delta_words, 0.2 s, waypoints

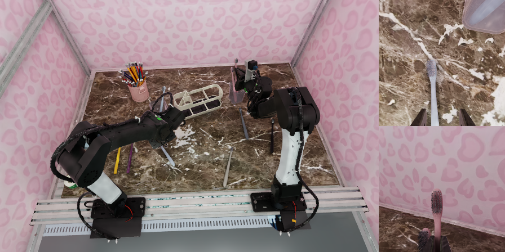R 203 686 734, -42 -7 91, 91 3 42, 6. L -143 794 441, -19 90 40, 86 -5 51, 32. Camera 847, -2 85 53, 100 2 0

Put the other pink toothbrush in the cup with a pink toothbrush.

R right 6 down 9 near 7 tipaway 2 close 6 L left 11 down 10 near 7 tipnear 2 ccw 1 tipleft 2 open 1
